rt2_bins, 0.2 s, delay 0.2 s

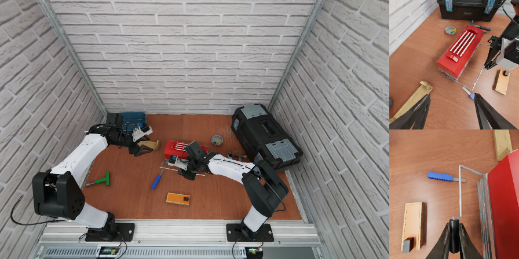R 253 6 89, 13 59 -79, 98 -20 1, 15. L 342 160 204, 26 -69 -67, -94 -35 0, 64. Camera -123 -59 886, 64 0 -77, 0 -100 1

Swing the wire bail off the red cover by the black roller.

0 127 128 125 128 128 128 255 128 128 128 128 128 128 71
